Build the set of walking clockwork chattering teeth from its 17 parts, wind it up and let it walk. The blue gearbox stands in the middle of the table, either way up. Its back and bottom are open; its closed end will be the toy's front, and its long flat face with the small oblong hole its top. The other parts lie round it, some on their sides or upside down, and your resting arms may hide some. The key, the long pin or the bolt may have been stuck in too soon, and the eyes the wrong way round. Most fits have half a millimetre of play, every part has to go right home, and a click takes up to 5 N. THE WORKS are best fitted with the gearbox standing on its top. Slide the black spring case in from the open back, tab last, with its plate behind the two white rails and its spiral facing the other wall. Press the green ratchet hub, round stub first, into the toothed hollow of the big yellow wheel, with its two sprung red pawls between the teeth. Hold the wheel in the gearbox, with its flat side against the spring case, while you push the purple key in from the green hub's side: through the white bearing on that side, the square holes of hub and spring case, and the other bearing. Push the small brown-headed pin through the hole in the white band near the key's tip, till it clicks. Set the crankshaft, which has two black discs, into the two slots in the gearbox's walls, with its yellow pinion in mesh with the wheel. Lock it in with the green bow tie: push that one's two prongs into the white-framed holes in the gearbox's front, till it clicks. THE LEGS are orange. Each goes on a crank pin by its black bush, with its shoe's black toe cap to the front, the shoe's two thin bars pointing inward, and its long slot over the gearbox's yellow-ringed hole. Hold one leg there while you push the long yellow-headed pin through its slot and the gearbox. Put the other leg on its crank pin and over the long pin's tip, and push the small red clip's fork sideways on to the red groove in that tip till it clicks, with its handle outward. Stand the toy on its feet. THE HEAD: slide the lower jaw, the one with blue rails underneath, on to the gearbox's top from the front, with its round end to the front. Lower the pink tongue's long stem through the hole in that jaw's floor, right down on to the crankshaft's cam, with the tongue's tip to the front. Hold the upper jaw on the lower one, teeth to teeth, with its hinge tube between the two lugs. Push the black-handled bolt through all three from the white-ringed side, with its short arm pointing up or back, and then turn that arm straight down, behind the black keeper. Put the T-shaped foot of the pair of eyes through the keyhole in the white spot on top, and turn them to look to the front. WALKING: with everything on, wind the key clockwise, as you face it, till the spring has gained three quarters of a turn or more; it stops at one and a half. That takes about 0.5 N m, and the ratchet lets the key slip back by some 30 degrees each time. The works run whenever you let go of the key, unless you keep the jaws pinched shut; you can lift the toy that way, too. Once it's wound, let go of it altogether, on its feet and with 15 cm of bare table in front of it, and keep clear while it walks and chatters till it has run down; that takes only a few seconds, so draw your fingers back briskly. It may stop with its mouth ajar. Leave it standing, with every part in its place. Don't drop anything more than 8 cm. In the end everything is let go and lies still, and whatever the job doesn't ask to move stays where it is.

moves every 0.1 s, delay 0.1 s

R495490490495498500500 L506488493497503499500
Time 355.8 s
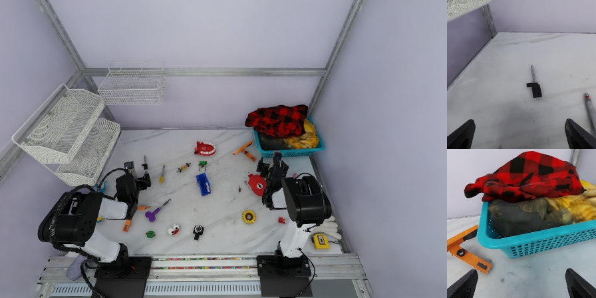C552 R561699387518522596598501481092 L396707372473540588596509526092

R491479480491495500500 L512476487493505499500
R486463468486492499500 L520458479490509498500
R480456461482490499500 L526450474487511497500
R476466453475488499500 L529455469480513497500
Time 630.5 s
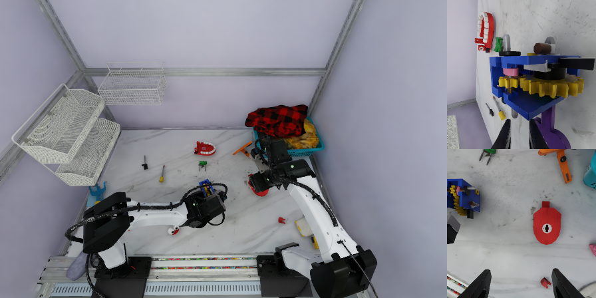C552 R534674344477590537589503546064 L474704343487561578529578444018

R478498540500514500500 L485483490496496493500
R476503539499513500500 L481484491494495491500
R473507537499513500500 L476488490491495489500
R473509536500513499500 L471493490489495489500
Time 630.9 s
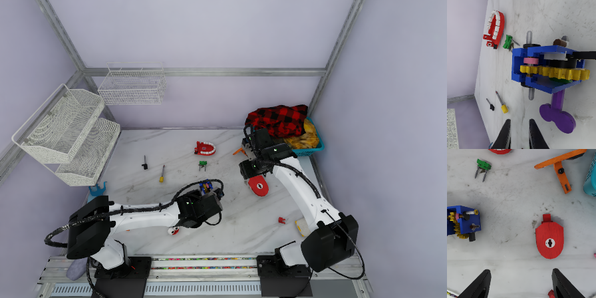C552 R526674356481591536593504538064 L471696341489562578538575446018

R472510534501513499500 L468496490487495489500
R471512533501513499500 L470496489487495488500
R471514531502513499500 L472496488486496487500
R470515530502512499500 L473497487486496487500
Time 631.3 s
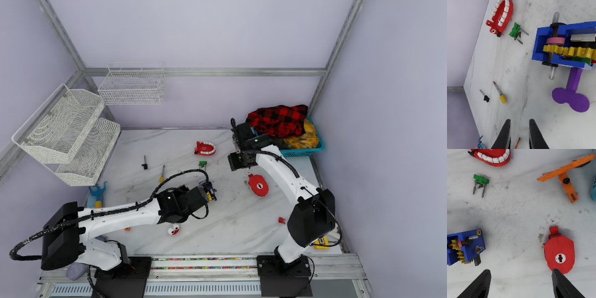C552 R516679366486593535596504529064 L461690341492568573551566445018

R469517527502512499500 L473497487486496487500
R469518526502512499500 L474498487486497487500
R469520525503512499500 L474498487486497487500
R469522522503512499500 L475498486485498487500
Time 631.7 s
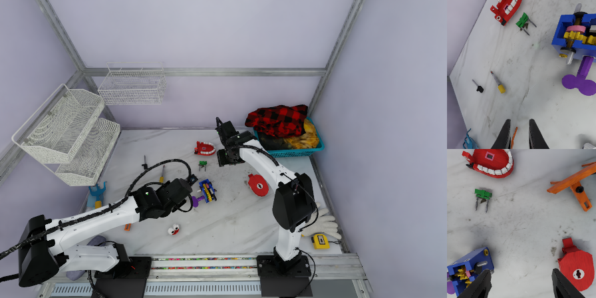C552 R505685374490593535598503521064 L452685340498574567564553444018

R468523520503511499500 L477498486485498486500
R468524519503511499500 L478498485485499486500
R468525517504511499500 L480496485486500486500
R469527515504511499500 L481494485487501486500
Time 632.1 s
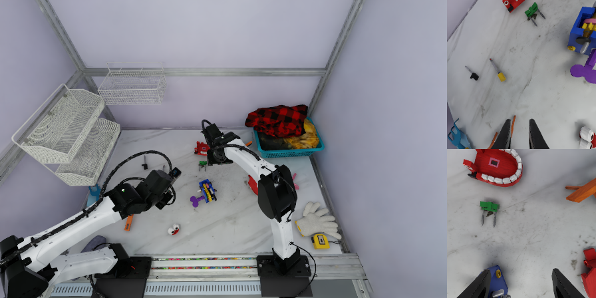C552 R494693380493593536599502514064 L441681339503580561576538447018

R469528513504511499500 L483491486487501485500
R469529512504511499500 L485488488488502484500
R472527510505510499500 L489486489489503484500
R477524508504509499500 L493486490491505486500
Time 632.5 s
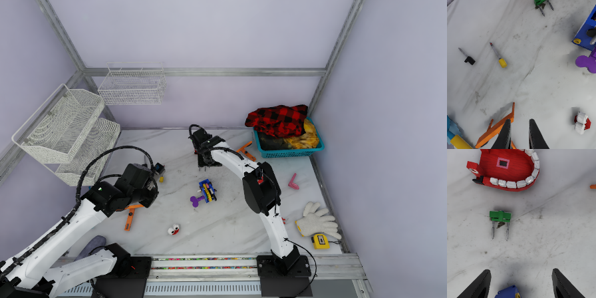C552 R484703383496593538600501506064 L431679337508585553584522451018

R482519506504508499500 L498489490493506487500
R486515506504507499500 L501490491494507489500
R489513505504507499500 L503491492495506490500
R491512504504506498500 L505490495497506491500
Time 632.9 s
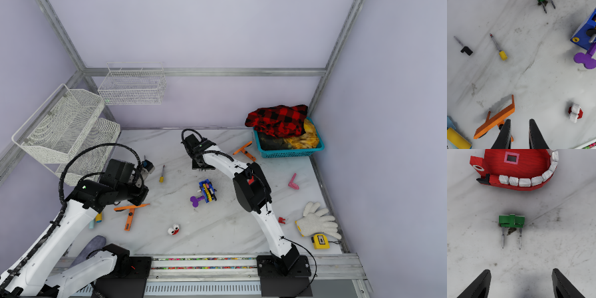C552 R478710384498592539600502501064 L425676335514587547588511453018

R492510503504505498500 L506490496498506492500
R493509502503504498500 L506490497499506492500
R494509502503504498500 L505490497499506493500
R495509502503504498500 L505490498499505493500
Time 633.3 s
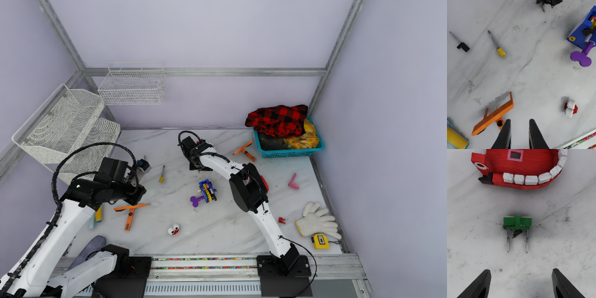C552 R475712385499592540600502498064 L424675334518588545588506453018

R495510502503503498500 L505490498499505493500
R496508501502503498500 L507491499500505493500
R498505502502502498500 L508493499500506494500
R499503502502502498500 L510493500500506495500
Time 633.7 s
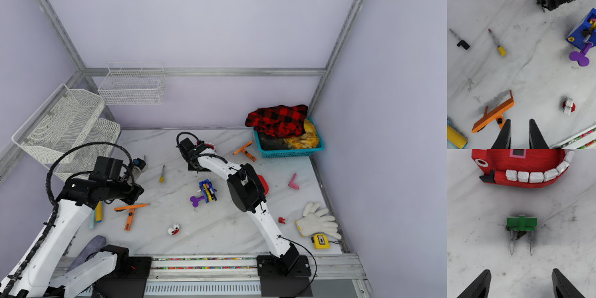C552 R473714385500591540600502497064 L422674334519588544589503454018

R501503501502502498500 L510493500501506496500
R501503500502502497500 L509493501501505496500
R501504500502502497500 L509494501501505496500
R501504500502502498500 L508495501501505496500
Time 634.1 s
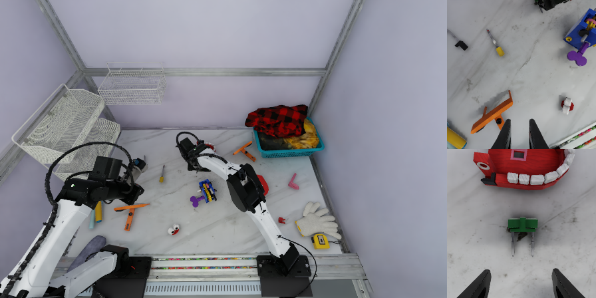C552 R473714385500591541600502496064 L423674333521588544588502453018

R501503500 L506497500500504497500
L503499500
R502501500
R501502499
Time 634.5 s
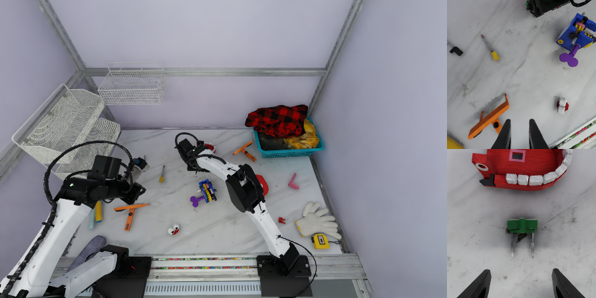C552 R473715386502590543600501495064 L425672334526587543586500449018

R501502499
R501502498
R501502498
R501502498
hold
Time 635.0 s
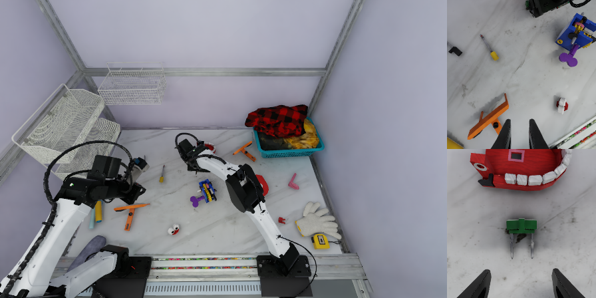C552 R473715386502590543600500494064 L425672333526587543586499449018

hold
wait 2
R501505504495499504500
R502511508490498508500
R501511508490498508500
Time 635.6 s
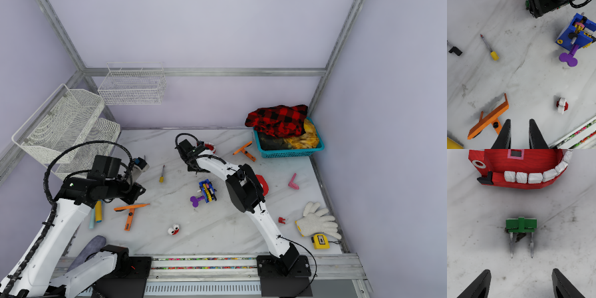C552 R473716385501591542600501495064 L425672333526587543586499449018

R501513509491498506500
R499512506493498504500
R496510503495497504500
R495509501496497503500
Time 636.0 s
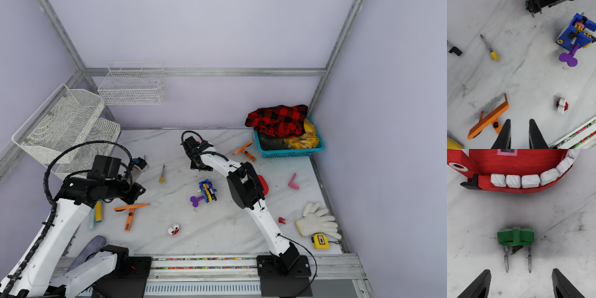C552 R475720389497593536600506493064 L425672333526587543586499449018

R497508502497497503500
R497509504498498502500
R497510505498498502500
R497510506
